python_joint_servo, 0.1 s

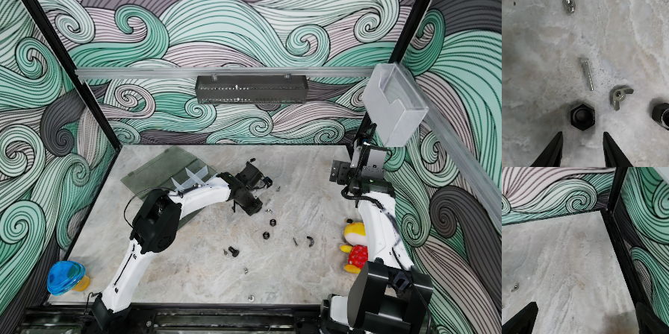R joints -14 78 66 -27 -3 -2, 400 -400 245, 76 -15 -64, -20 -98 0, 92. L joints -43 139 111 -40 3 7, 396 -86 29, 23 -32 -92, -79 -61 1, 38. Camera -109 -85 866, 64 1 -76, 1 -100 -1
right.servo_j([-0.250, 1.366, 1.149, -0.467, -0.044, -0.032])
right.gripper.move(0.092)
left.servo_j([-0.753, 2.423, 1.944, -0.700, 0.058, 0.129])
left.gripper.move(0.038)

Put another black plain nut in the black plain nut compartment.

left.servo_j([-0.758, 2.469, 1.989, -0.680, 0.048, 0.127])
